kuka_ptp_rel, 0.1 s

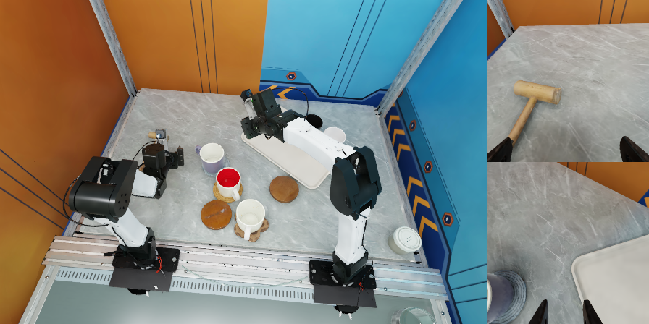R joints 37 113 96 -28 2 1, 439 22 169, 59 40 -70, 57 -82 2, 30. L joints -2 91 20 47 -10 0, 381 321 66, 91 14 -40, 12 -99 -7, 93. Camera -192 10 867, 56 2 -83, 8 -100 3

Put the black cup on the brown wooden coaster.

R: PTP_REL {A1 -3.54, A2 0.65, A3 1.25, A4 -1.91, A5 -1.09, A6 -1.74}
R: GRIP(34.9)
